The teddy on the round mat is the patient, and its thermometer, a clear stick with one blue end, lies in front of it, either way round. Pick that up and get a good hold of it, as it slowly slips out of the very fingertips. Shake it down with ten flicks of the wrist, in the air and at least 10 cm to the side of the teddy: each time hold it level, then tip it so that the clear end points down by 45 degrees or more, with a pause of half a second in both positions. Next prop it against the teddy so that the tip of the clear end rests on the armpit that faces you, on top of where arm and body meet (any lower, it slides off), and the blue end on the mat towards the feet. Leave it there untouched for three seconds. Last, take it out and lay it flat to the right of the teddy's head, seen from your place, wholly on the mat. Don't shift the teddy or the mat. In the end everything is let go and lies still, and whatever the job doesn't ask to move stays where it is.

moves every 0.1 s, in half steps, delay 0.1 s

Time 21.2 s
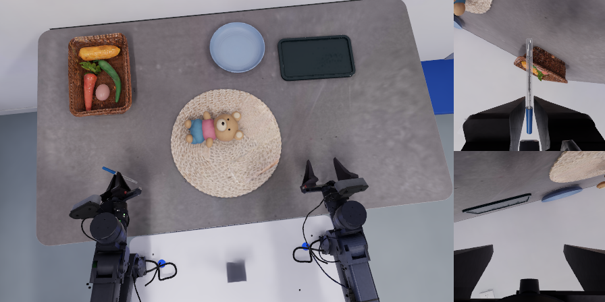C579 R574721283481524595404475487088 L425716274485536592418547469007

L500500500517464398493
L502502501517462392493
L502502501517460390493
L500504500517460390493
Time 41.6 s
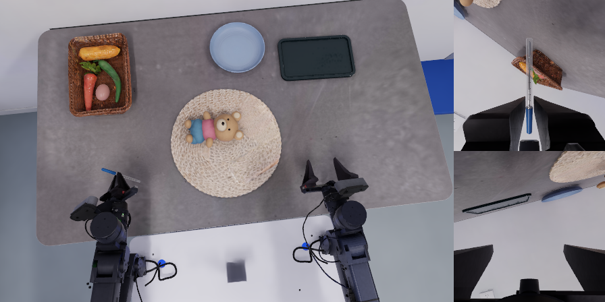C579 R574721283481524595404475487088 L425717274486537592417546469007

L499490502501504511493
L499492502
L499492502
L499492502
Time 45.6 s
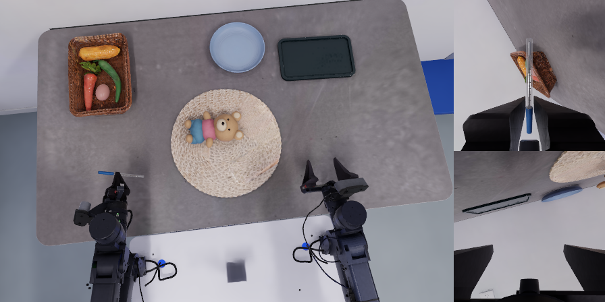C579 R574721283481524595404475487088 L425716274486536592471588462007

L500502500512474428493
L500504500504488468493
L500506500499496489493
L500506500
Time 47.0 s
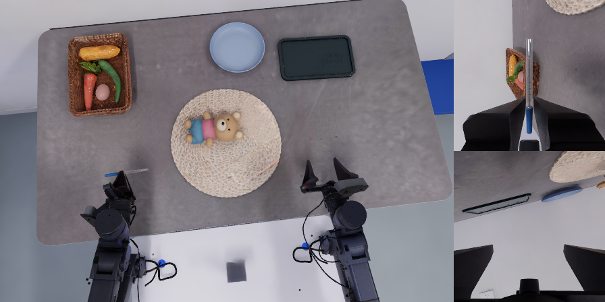C579 R574721283481524595404475487088 L431718276489543590509590458007

L545512524484492478493
L545514522488492479493
L554518527486492479493
L563518532484492478493
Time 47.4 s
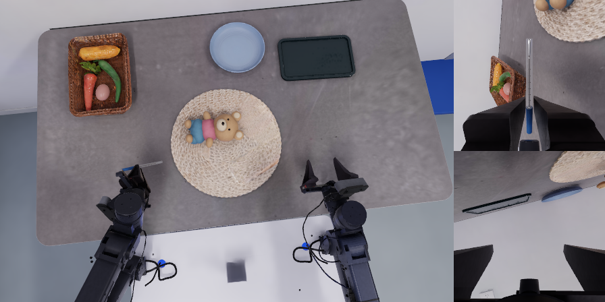C579 R574721283481524595404475487088 L442722281493554584522583448007

L543508524490492484493
L542514521490492484493
L551520524486492483493
L564524530483492480493
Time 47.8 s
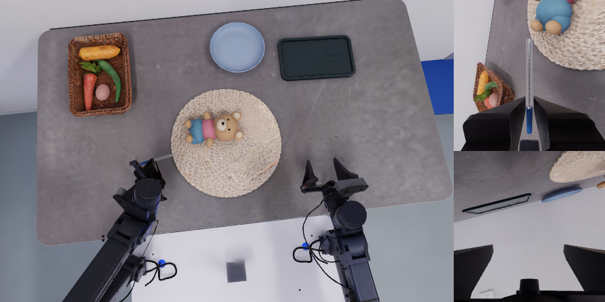C579 R574721283481524595404475487088 L453725286496562579532576443007

L540516519488494486493
L540520519486492485493
L552528522479492481493
L556528521479492481493
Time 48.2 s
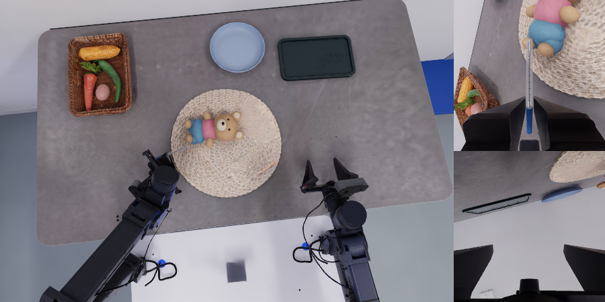C579 R574721283481524595404475487088 L462728291499569573542566438007

L551532518477492480493
L546534514477490480493
L538532512479492481493
L529530507478492483493
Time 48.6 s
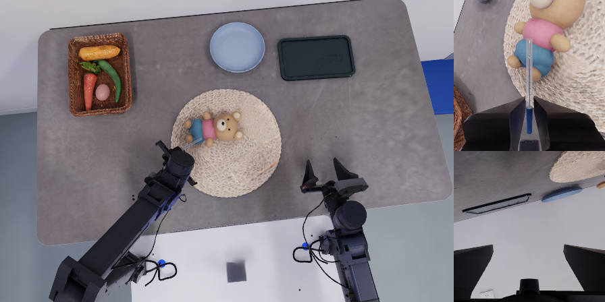C579 R574721283481524595404475487088 L471732295504577564553553433007

L524530505478492483493
L518528501481492486493
L513526500483494488493
L509518499487496494493
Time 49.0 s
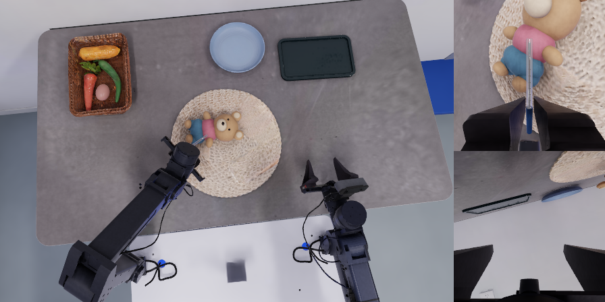C579 R574721283481524595404475487088 L475736296508582557559542431007

L503518497489496495493
L503520497489496495493
L503524497489496495493
L503524497489496495493
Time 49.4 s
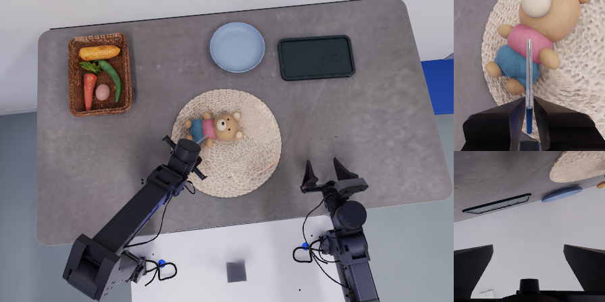C579 R574721283481524595404475487088 L476739296510584553563535431007

L501518498491498495493
L501512498492500498493
L501508498
L499508496
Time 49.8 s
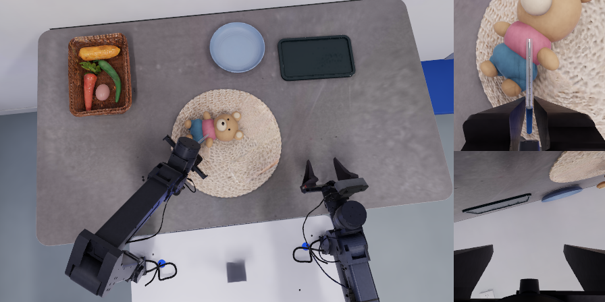C579 R574721283481524595404475487088 L477740297512586550564532430007

L497508495
L497508495
L499506496
L501504498
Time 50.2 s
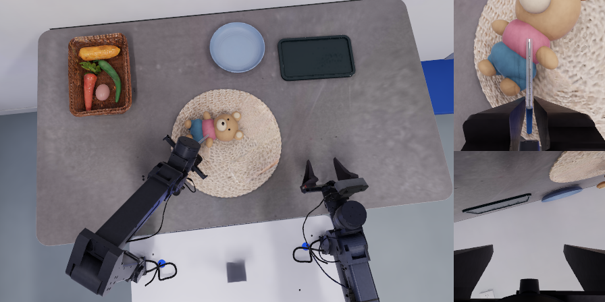C579 R574721283481524595404475487088 L477741296511586549564531430007

hold
hold
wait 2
L500510500
L500516500
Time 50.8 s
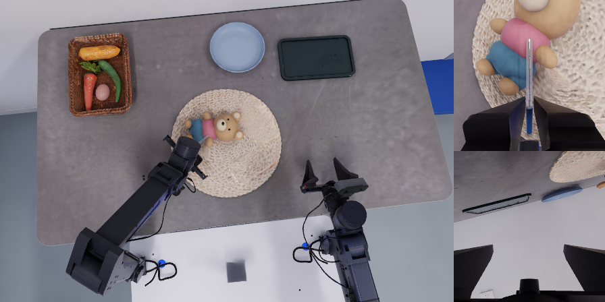C579 R574721283481524595404475487088 L477741296511587549564531430007

L500516500
L499516497
L499516497
L499516497
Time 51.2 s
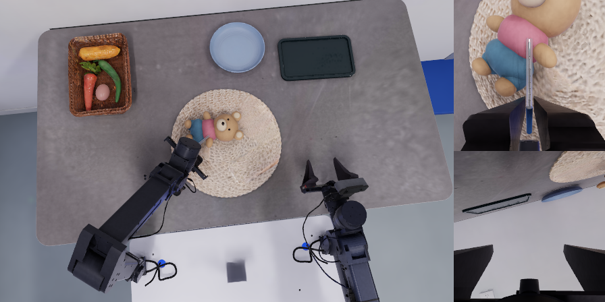C579 R574721283481524595404475487088 L477744296511587549564531430007

L500516500
L500516500
L498512499
L498506499
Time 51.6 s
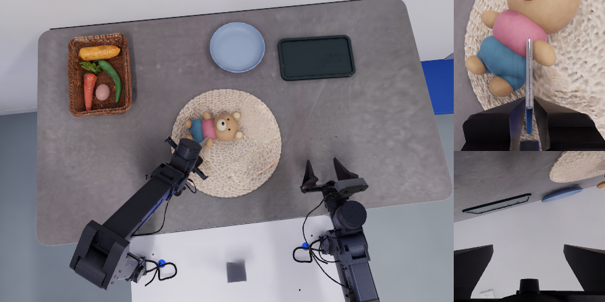C579 R574721283481524595404475487088 L477746296512587549564531430007

hold
L499504497
hold
hold
hold
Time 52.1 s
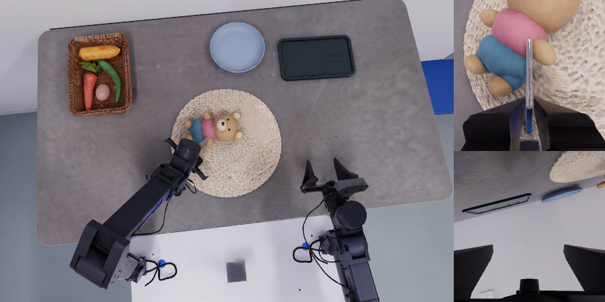C579 R574721283481524595404475487088 L477746296512586549564531430007

hold
L500500500500500500514
L500500500500500500511
L500500500500500500508
hold
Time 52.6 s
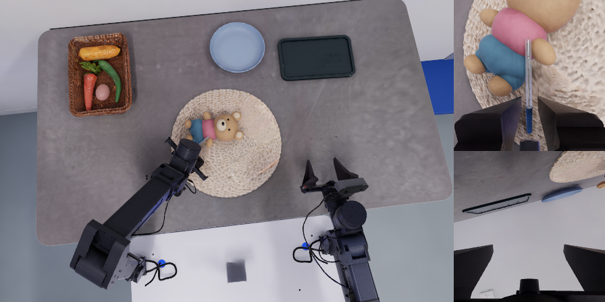C579 R574721283481524595404475487088 L477746296512587549564531430017

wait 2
L496488492
L492476485
L477456474500494500500
L464444466500490500500
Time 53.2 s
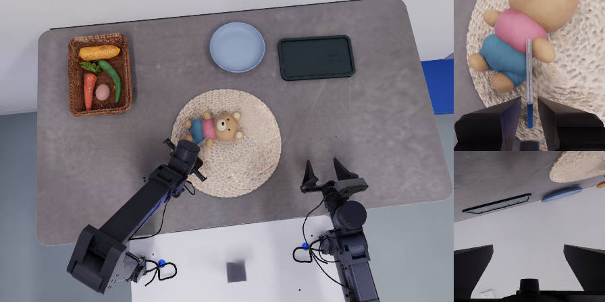C579 R574721283481524595404475487088 L475742294512586549565531430017

L437434460497484501500
L417430456497480501500
L403430455495476503500
L401434455495476503500
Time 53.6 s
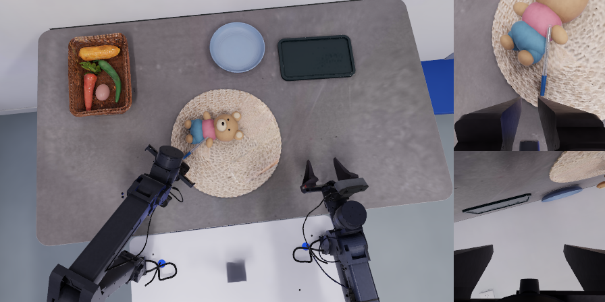C579 R574721283481524595404475487088 L462728287507586550572531438017

L400432457497478503500
L404428460499478502500
L408426459497480501500
L410426460497482501500
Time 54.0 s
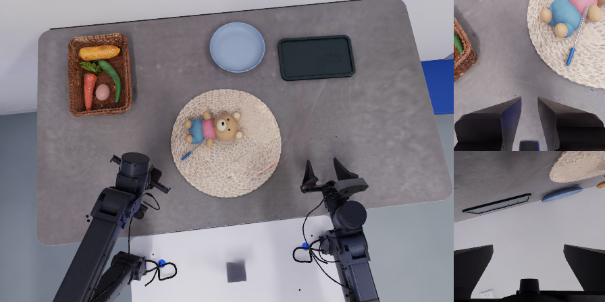C579 R574721283481524595404475487088 L443715280497586550581531451017

L422430461500482500500
L433436465500482500500
L453446471500486500500
L463456476500490500500
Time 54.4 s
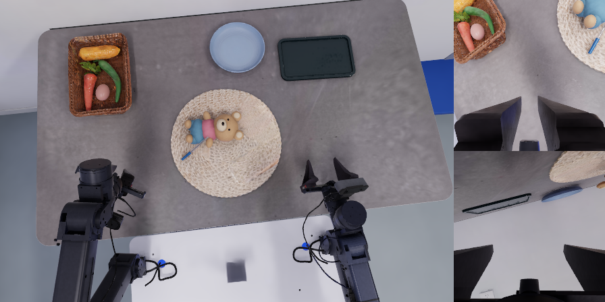C579 R574721283481524595404475487088 L429703275491586550587531462017

L481474486
L494488494
L501496496
L501494498
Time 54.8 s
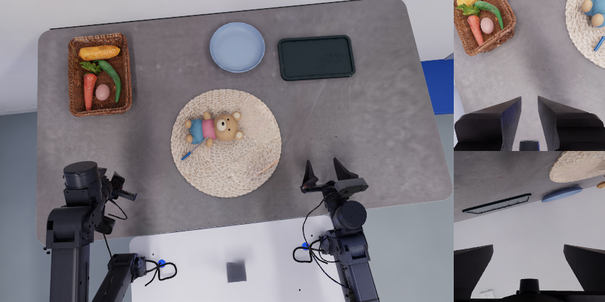C579 R574721283481524595404475487088 L427700273490586549588531464017

L501494498
L501494498
L501496498
hold
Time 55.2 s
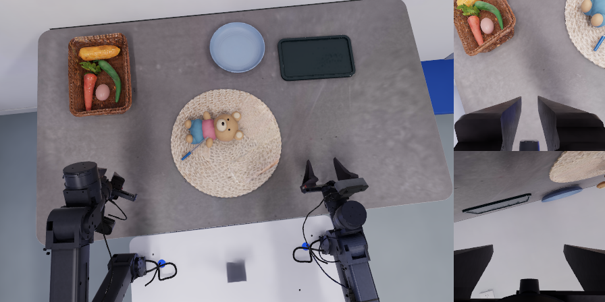C579 R574721283481524595404475487088 L427700273490586550588531464017

hold
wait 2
R483500501499498491495
R468502501496498484495
R451498504498496472491
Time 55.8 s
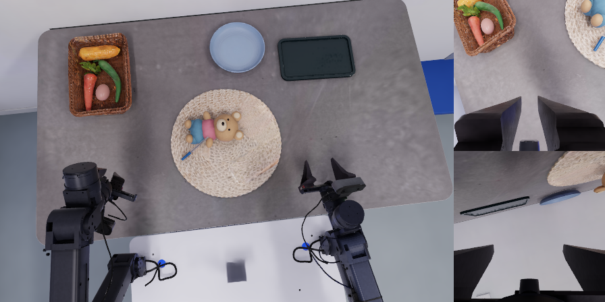C579 R569723283479528594403479485084 L427699273490586550588531464017

R442490505500498466493
R456486505504500474500
R458484508503502476494
R443490508501498471495
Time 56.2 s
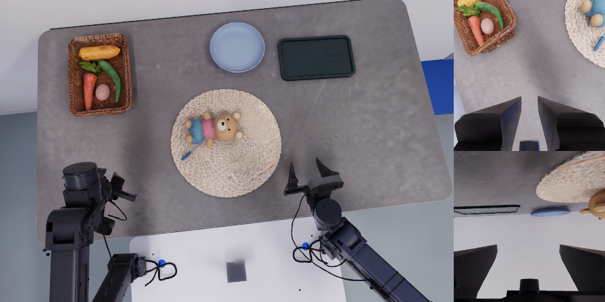C579 R559723283482534592402498481075 L427699273490586550588531464017

R450490506501496477500
R450490506501496477494
R438494506498494472494
R446494504499494477500
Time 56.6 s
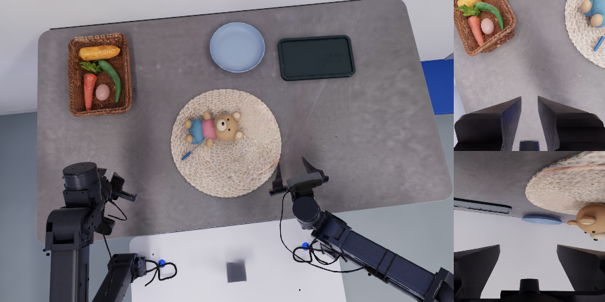C579 R547723283483540590404516475068 L427699273490586550588531464017

R448496505498496474493
R438500504497494470494
R447502502496494474500
R449504503496492474494
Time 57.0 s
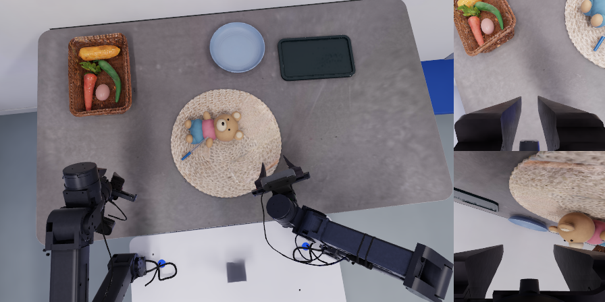C579 R535723284485545588410531469062 L427699273490586550588531464017

R440504505495490469494
R451504502496490474500
R451504502494490471494
R441506503494488465494
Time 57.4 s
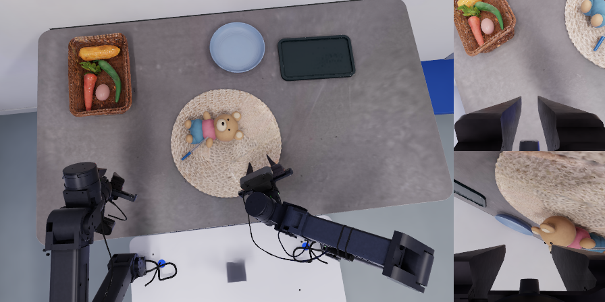C579 R525724285487550586419544462055 L427699273490586550588531464017

R453506502496490474500
R458510502494488471494
R444510504494486467494
R430510504491480462491
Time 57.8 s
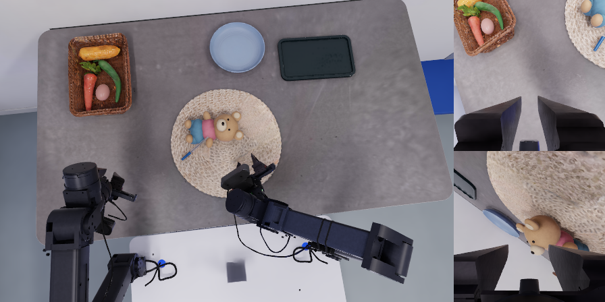C579 R513725285490555583431556454047 L427699273490586550588531464017

R432514502490478459494
R437516501488478459491
R439518500488476459494
R446518500488476459491
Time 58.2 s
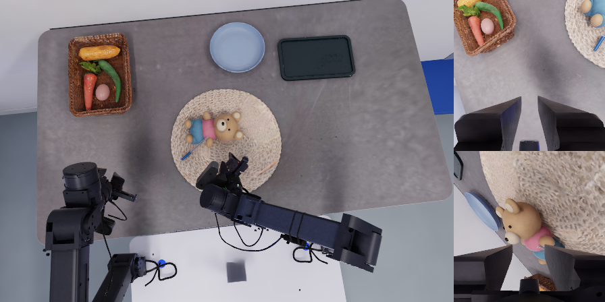C579 R500727286492563578453566442036 L427699273490586550588531464017

R448518501488474459494
R449520501487474460494
R451522502487472460500
R456522501486472462500
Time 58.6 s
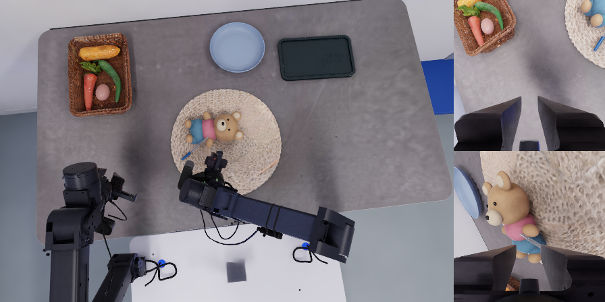C579 R489729288496569572479570431028 L427699273490586550588531464017

R458522502486470462500
R461524503486470462500
R465526504486470462500
R474528504486470462500
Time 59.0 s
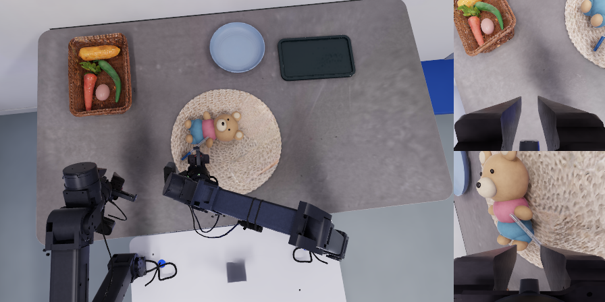C579 R480731288498575566507566425028 L427699273490586550588531464017

R475528505484470464500
R480530504483468466500
R484530505483468466500
R491524501489478476500
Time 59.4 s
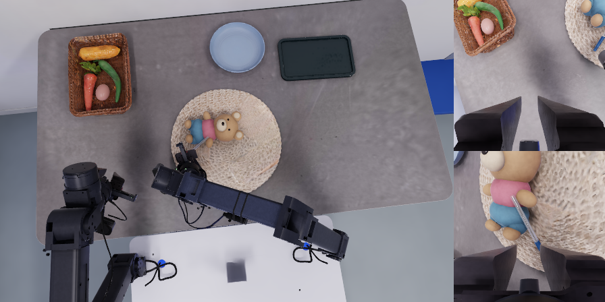C579 R475735290501581559533556424028 L427699273490586550588531464017

R496524501488480477500
R495524503488478477500
R497526503489480480500
R501526503488478477500
